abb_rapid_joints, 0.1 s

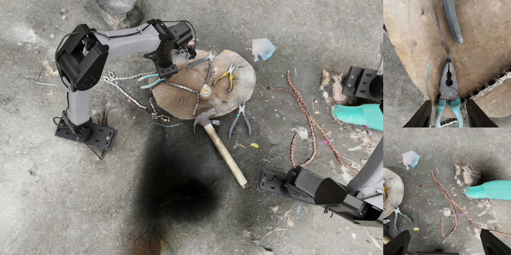R joints -13 76 98 -85 -6 -13, 274 -409 316, 45 2 -89, 3 -100 0, 92. L joints -37 116 81 -56 0 16, 294 153 34, -2 2 -100, -80 -59 0, 46. Camera -97 -49 979, 21 6 -98, 26 -97 0
T_ROB_R: MoveAbsJ [-12.6,76.3,98.0,-84.5,-6.1,-12.8], vmax, fine, tool0;
T_ROB_R: g_MoveTo 92.0;
T_ROB_L: MoveAbsJ [-36.9,115.7,81.4,-56.4,0.2,16.3], vmax, fine, tool0;
T_ROB_L: g_MoveTo 45.6;

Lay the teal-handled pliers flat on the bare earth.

T_ROB_L: MoveAbsJ [-37.0,116.3,79.5,-52.9,0.6,16.3], vmax, fine, tool0;
